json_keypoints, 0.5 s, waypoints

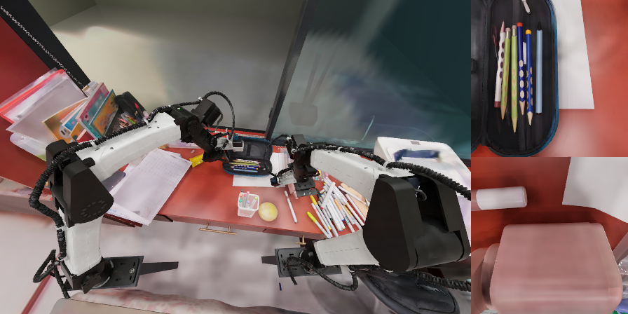R 264 -363 55, 4 -34 -94, 100 5 2, 93. L 339 -60 139, -4 -56 -83, -99 14 -5, 16. Camera 17 -62 637, 55 -6 -83, -5 -100 4
{"right": {"points": [259.6, -322.1, 168.3, 208.1, -365.5, 54.0, 320.9, -359.7, 56.8]}, "left": {"points": [344.5, 7.2, 238.4, 321.7, -57.3, 138.2, 357.1, -62.5, 139.9]}}

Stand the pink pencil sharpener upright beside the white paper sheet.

{"right": {"points": [258.9, -327.9, 146.6, 203.5, -372.6, 34.4, 317.2, -365.6, 33.4]}, "left": {"points": [344.5, 7.1, 238.5, 321.5, -57.3, 138.3, 356.8, -62.5, 139.9]}}
